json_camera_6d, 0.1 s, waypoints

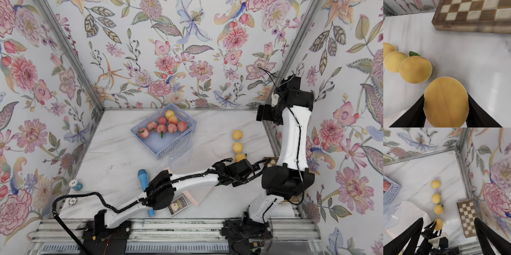R 342 -35 762, 10 21 97, 98 18 -13, 92. L 247 234 887, 49 15 86, 31 89 -34, 56. Camera 880, 0 -64 -77
{"right": {"position": [0.342, -0.035, 0.762], "rotation": [0.199, -0.962, 0.187, 0.975, 0.176, -0.135], "gripper": 0.092}, "left": {"position": [0.247, 0.234, 0.887], "rotation": [0.812, -0.434, -0.389, 0.313, 0.888, -0.337], "gripper": 0.056}}

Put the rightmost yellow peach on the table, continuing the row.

{"right": {"position": [0.342, -0.034, 0.762], "rotation": [0.188, -0.965, 0.185, 0.978, 0.166, -0.128], "gripper": 0.092}, "left": {"position": [0.247, 0.237, 0.903], "rotation": [0.806, -0.454, -0.379, 0.352, 0.883, -0.310], "gripper": 0.043}}
